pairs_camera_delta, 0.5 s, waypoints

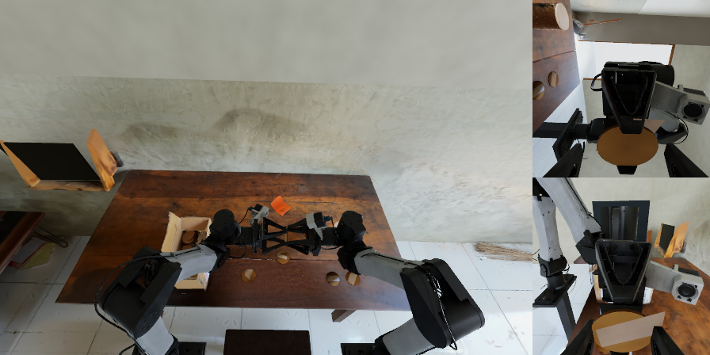R 67 180 703, -100 -1 -2, 0 -74 68, 48. L 49 183 704, 100 4 3, 4 -69 -72, 72. Camera 867, 3 -67 -74

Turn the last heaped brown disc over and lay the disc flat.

R: position x=+21 y=+7 z=+5 rotation rx=-0.6 ry=+7.5 rz=-6.0 grip=-6 | L: position x=-12 y=-3 z=-3 rotation rx=+0.8 ry=-1.7 rz=+1.7 grip=+1
